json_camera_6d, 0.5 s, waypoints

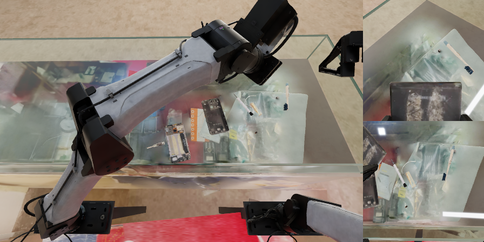R 327 -105 324, 1 -3 100, 100 1 -1, 95. L 217 -157 464, 59 -17 79, 65 69 -33, 60. Camera 559, -2 -45 -89
{"right": {"position": [0.327, -0.105, 0.324], "rotation": [0.009, -0.999, -0.035, 1.000, 0.009, -0.013], "gripper": 0.095}, "left": {"position": [0.217, -0.157, 0.464], "rotation": [0.488, -0.702, -0.519, 0.645, 0.690, -0.328], "gripper": 0.060}}

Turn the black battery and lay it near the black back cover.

{"right": {"position": [0.327, -0.105, 0.324], "rotation": [0.009, -0.999, -0.035, 1.000, 0.009, -0.013], "gripper": 0.095}, "left": {"position": [0.205, 0.053, 0.514], "rotation": [0.475, -0.877, 0.070, 0.862, 0.447, -0.239], "gripper": 0.058}}
